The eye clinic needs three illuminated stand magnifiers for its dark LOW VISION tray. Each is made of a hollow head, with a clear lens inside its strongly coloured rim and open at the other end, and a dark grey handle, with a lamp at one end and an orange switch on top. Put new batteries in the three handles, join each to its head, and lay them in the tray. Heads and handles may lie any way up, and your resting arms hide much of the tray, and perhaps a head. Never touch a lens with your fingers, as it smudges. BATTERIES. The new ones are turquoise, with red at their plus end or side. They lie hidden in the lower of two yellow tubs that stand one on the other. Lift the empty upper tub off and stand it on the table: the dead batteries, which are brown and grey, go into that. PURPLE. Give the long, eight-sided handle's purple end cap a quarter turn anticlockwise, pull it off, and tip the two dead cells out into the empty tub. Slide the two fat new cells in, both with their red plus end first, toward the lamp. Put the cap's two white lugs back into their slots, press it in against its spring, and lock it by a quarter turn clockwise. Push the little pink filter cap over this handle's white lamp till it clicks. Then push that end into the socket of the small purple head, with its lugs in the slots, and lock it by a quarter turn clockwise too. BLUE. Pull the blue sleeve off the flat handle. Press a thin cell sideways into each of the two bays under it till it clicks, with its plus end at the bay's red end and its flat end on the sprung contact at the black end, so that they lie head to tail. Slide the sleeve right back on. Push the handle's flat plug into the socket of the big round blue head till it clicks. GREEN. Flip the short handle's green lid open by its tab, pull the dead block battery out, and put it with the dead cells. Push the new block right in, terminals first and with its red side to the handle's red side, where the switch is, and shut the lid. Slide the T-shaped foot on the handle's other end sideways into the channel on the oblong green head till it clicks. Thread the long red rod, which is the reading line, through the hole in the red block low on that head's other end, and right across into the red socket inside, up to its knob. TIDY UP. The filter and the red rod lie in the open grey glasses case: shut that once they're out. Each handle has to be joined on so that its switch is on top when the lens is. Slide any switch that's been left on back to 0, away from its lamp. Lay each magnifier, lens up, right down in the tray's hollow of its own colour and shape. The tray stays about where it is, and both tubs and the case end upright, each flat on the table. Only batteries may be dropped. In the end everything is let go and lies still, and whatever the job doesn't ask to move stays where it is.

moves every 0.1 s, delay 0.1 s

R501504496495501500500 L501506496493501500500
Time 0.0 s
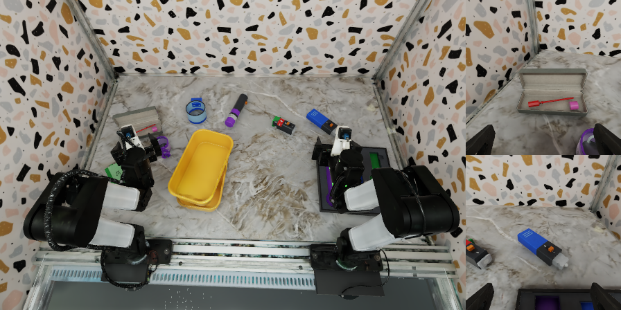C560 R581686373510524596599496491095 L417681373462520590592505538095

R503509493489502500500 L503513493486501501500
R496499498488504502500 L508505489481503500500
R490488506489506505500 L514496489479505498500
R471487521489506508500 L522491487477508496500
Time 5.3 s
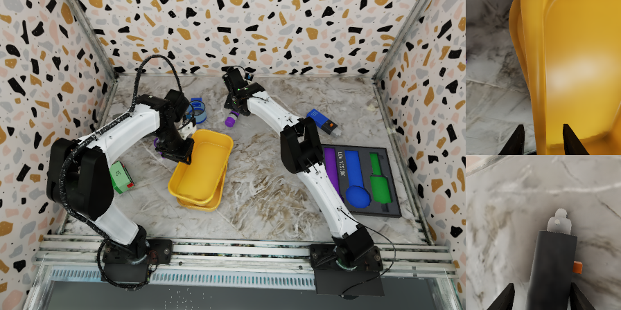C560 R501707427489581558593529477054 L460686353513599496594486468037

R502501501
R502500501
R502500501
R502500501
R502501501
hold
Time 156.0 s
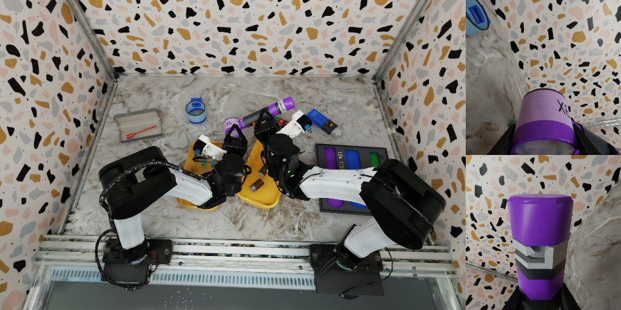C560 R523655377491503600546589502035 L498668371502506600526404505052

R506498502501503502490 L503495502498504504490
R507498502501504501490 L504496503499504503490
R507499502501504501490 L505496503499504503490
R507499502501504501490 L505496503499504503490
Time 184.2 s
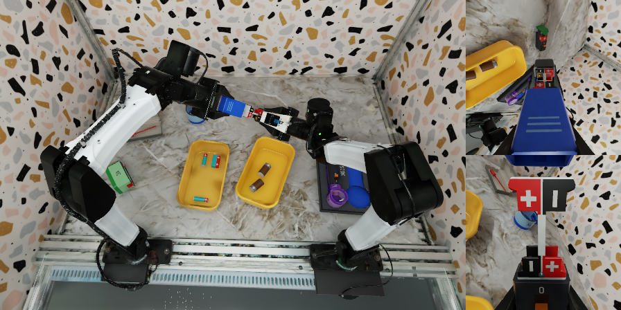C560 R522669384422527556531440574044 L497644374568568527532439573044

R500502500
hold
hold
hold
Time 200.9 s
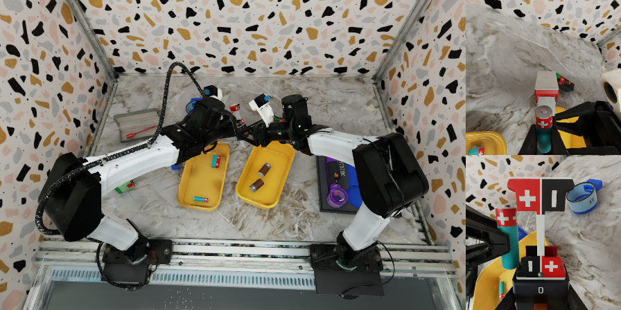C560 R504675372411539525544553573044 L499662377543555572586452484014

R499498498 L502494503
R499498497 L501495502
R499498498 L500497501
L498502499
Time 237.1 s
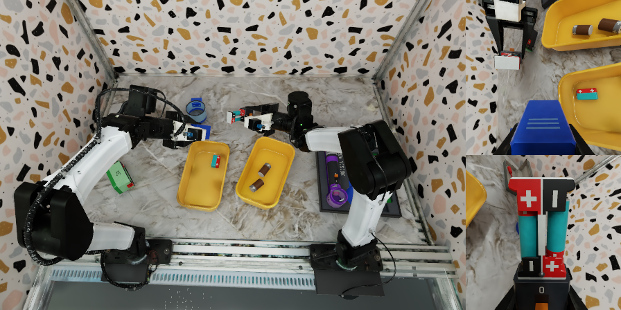C560 R508675391415527544509423564044 L476661364573558535487563423044

L535466512522507485490
L523478510514505491490
L515489508508503494490
L508492506506502496490
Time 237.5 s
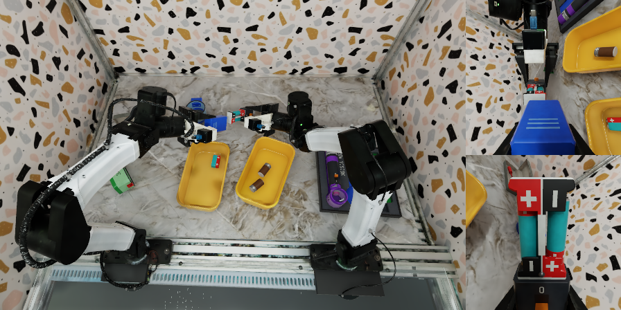C560 R508675391415527544509423564044 L486656366582544537490574434044

L505490504506501496490
L504488503506501496490
L503487503506501496490
L503487503506501496490
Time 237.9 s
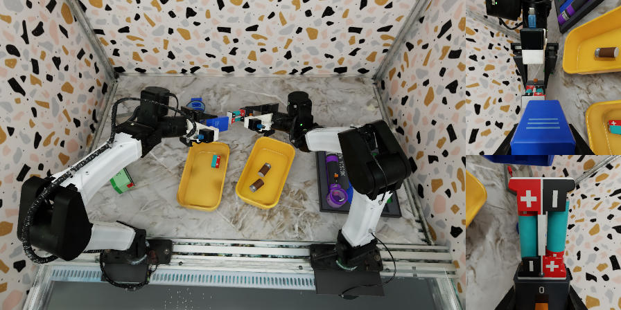C560 R508675391415527544509423564044 L487657366582544537490574434044

L503487503506501496490
L503488502505501497490
L502490501504501498490
L502492500503501498490
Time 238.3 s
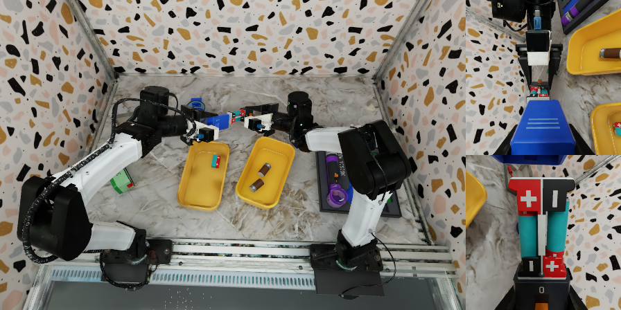C560 R508675391415527544509423564044 L487656367583541538491576436044

L501494499
L500496499
L500498499
hold
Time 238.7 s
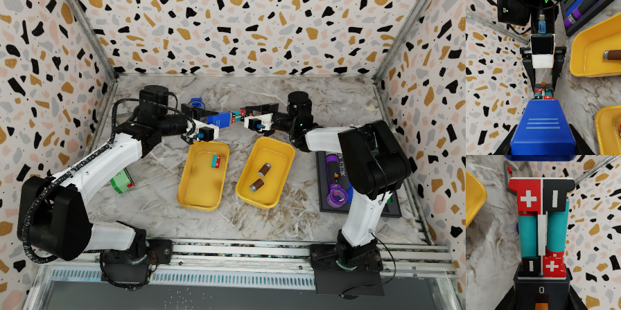C560 R508675391415527544509423564044 L488655367584539538492578437044

hold
hold
hold
hold
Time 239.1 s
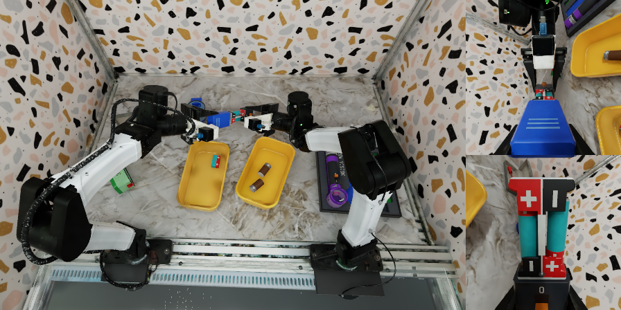C560 R508675391415527544509423564044 L488654367584539538492578438044

hold
L501502502
L502502504
L503503506
L504505509
L504505509
L504506510
L504505509
L504504509
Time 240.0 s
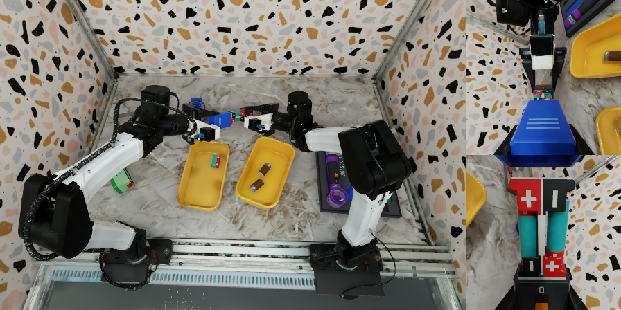C560 R508675391415527544509423564044 L489655368584539537492578438044

L504504509499500501490
L502504508
L502503507
L501500507
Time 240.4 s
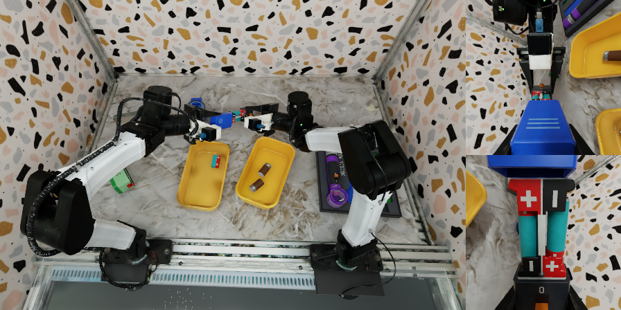C560 R508675391415527544509423564044 L489657368584539536491577437044

L501499507
L501499507
L501499507
L501499506
L500500503
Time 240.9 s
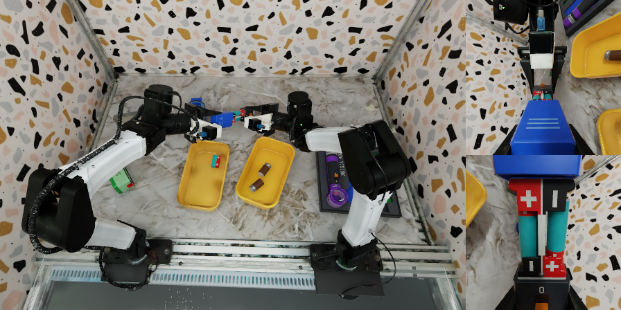C560 R508675391415527544509423564044 L490656369584539536491577437044

hold
hold
hold
L500501502
L501501503501499500490
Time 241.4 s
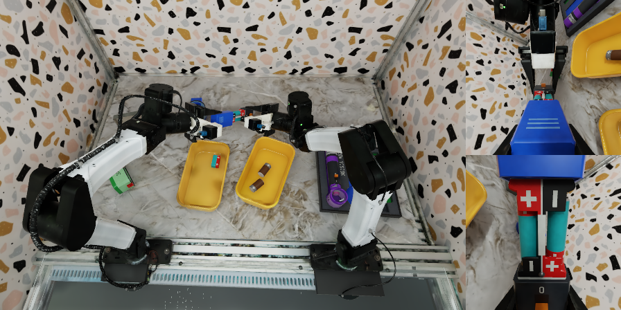C560 R508675391415527544509423564044 L490656370584539536491577437044

L502502504
L503502505
L505502507
R499500500 L506503508
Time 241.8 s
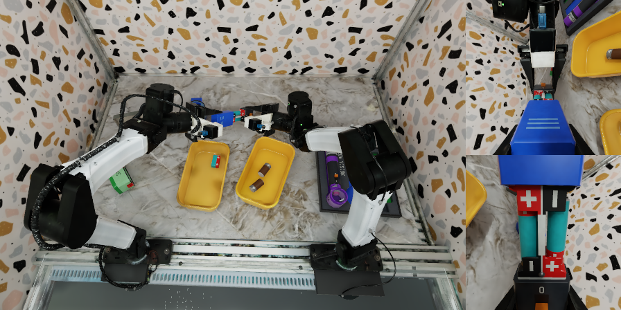C560 R508675391415527544509424564044 L490657371584540537491577437044

R499499500501499500490 L505503507
R499499499 L505503506
L505503507
R498499499 L505502507
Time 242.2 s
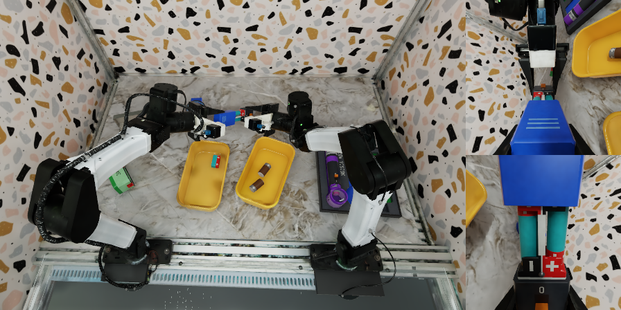C560 R508675391415527544509423564044 L492659372584540536490577437044

R498499499 L505503507
R498499499 L505503507
R498499499 L505503507
R498498499 L505503507
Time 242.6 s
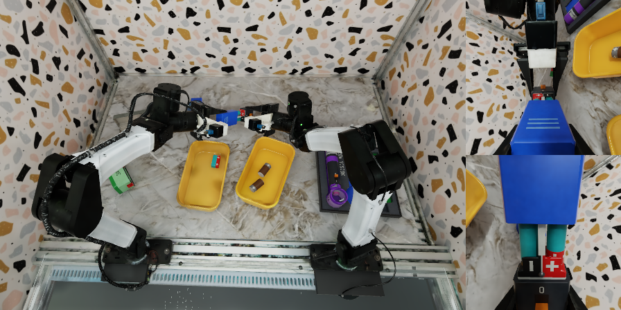C560 R508675391415527544509423564044 L493660374584540536490577437044

R498498499 L505503507
R498498499 L505502507
R498498499501499501490 L505503507
R498498499 L505503507
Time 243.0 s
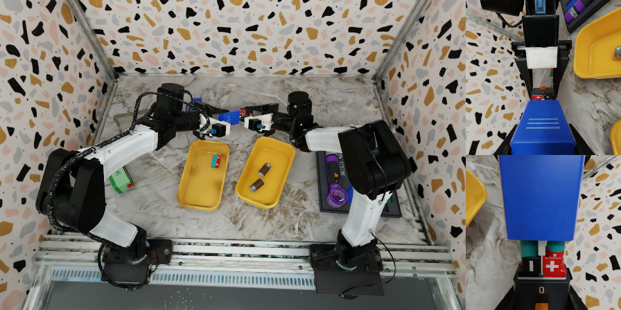C560 R508675391415527544508423564044 L495662375584540536490577437044

R498498499 L505503507
R498498499 L505503508
R498498499 L505503508
R498499499 L505503507
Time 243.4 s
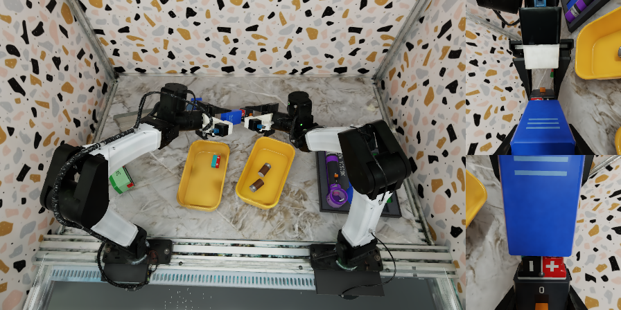C560 R508675391414527544508423563044 L497663377584540536490577437044

R498498498500498501490 L504504507
R497498497 L504505507
R497497497500498501490 L504505507
R495494495501497502490 L503505507500498500490
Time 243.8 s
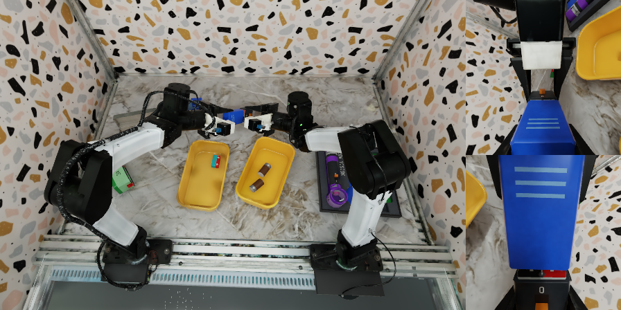C560 R508675391414526544508423563044 L498664378584540536490577437044

R494492494501495502490 L502505506
R492490492502494503490 L501505505499497500490
R490488491503493503490 L500506504499497501490
R489486489503492504490 L500507505499497501490
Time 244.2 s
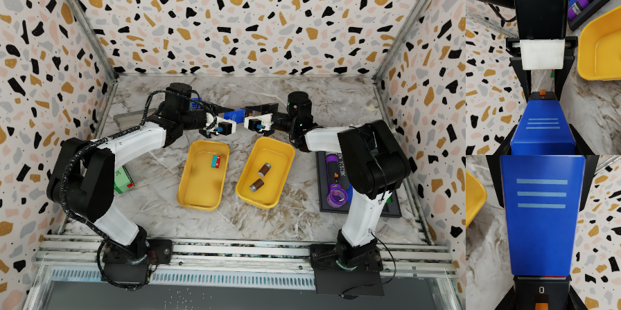C560 R508675391414526544508423563044 L499665379584540536490577437044

R487484488504491504490 L500509505499497501490
R486482486504490505490 L500510505498497501490
R486482486504490505490 L500510504498497501490
R485480485504489505490 L499510504498497502490
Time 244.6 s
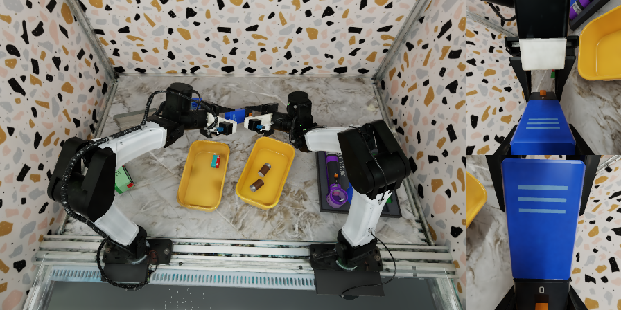C560 R508675391414526544508423563044 L499665379584540537491577437044

R483479484505488506490 L498511504498497502490
R482477483505488506490 L498512504497497502490
R481475481506487506490 L498514504497496502490
R479473480507485507490 L498515504497496503490
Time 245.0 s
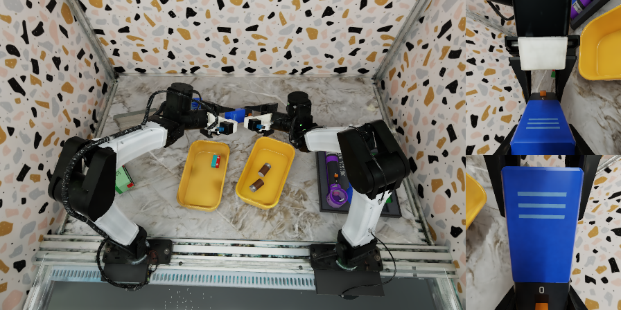C560 R507674391414526544509423563044 L499665379584540537491577437044

R478471478507484507490 L498516504497496503490
R476469477508483507490 L498517504497496503490
R475467475509483508490 L498518504496496503490
R475467475509482508490 L499518504496496503490
R473465473509481508490 L499519504496496503490
R471463472510480509490 L499520504495496503490
R470460470511479509490 L499521504495496503490
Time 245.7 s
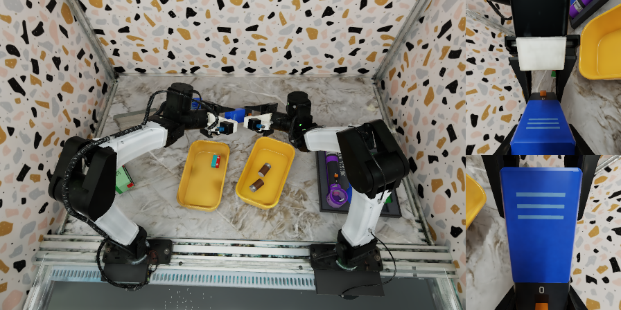C560 R507675391414526543509423564044 L499665380584540537491577437044

R469458468511478510490 L499522504495496504490
R500500500500500500490 L500500500500500500490
hold
R498498498
R497498498
R497498498 L500501501500499500515
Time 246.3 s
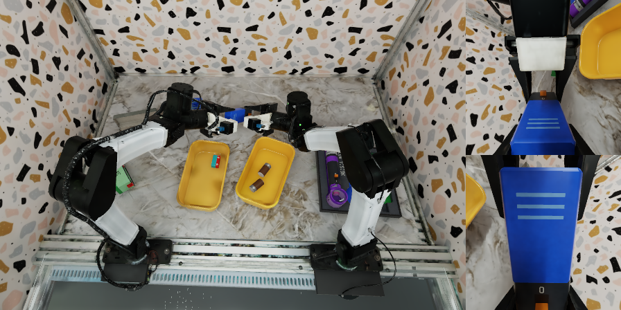C560 R507675391414526543509424564044 L499666380583540538491577437044

R498498498 L499501501500499500515
R498498498 L499502500500499501512
L498502500
R502500502 L493500495499501501500
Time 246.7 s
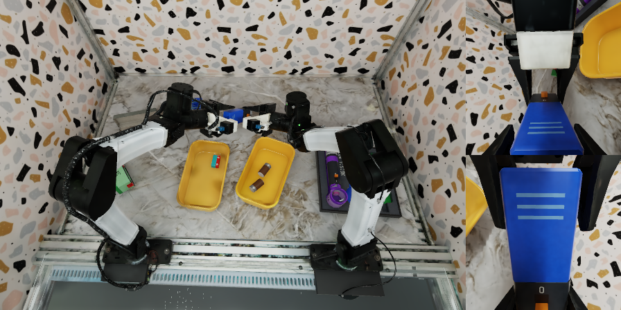C560 R506674390413525542508423564044 L499666380583541538491577437057

R503500502 L488499491498501501500
R503500502 L478492488498500499500
R502500502 L471483485499499498500
R501500501 L465479493497490493512
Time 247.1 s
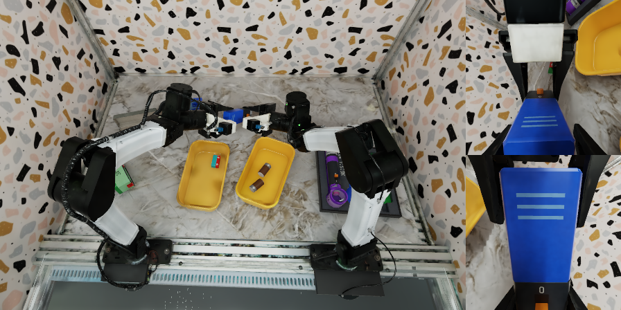C560 R506674390412525541508423564044 L496666380582542538490576436057

R501500501 L467483500495483489512
L468497509488473484516
L466505518484464480510
L464509523482458478515
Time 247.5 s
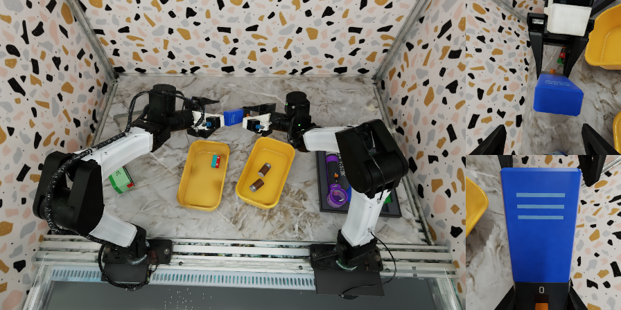C560 R506674390412525541508423564044 L487663380578539549508572431076

L462508524483455477510
L460507524484453476511
L460508523484453476506
L461512526484453477500
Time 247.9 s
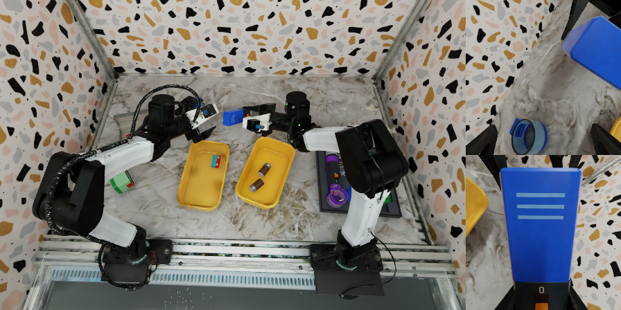C560 R506674390413525542508423563044 L478669387559541570548552429092

L464517527484453477500
L468526529482454478500
L470527532482454479500
L472523534483454480500
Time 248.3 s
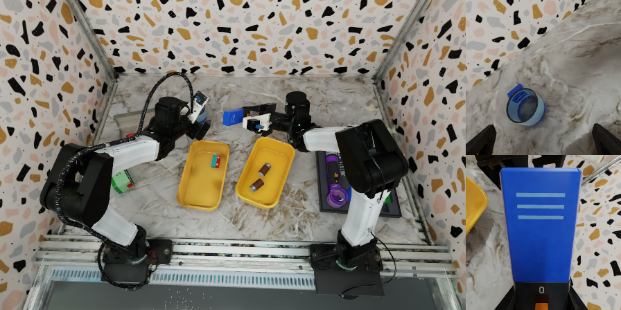C560 R506675390413525542508423564044 L470677396533549581582528450093

L472524532483454480500
L474524531484458482500
L474526529486461484500
L480525524490471489500
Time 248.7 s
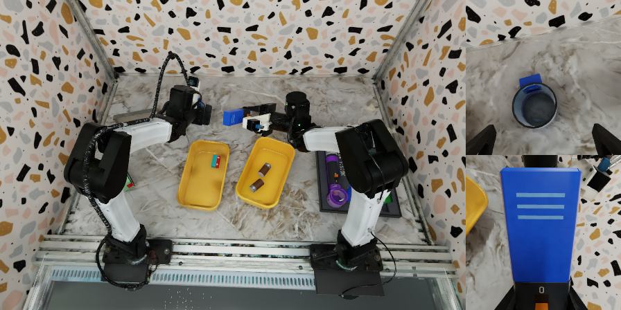C560 R506675390413525542508423564044 L466682409509559580598507484093

L484524520494480493500
L488522510496489497500
L490518505498494499500
L490509502499496500500
